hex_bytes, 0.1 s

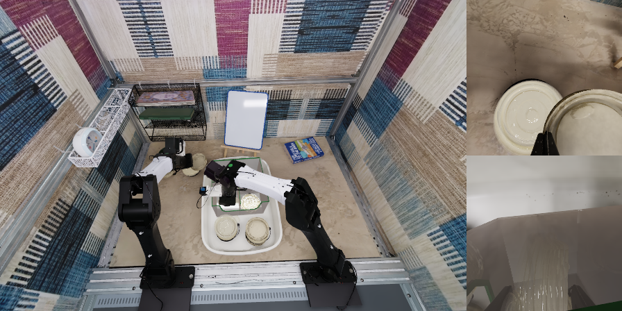R -44 798 418, -11 99 11, 2 -11 99, 48. L -242 789 620, 17 80 58, 97 -23 3, 2. Camera 891, -2 77 64, 100 2 0

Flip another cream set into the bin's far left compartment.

8047F97AF8008008007A380E89B79E7958957C4FFF
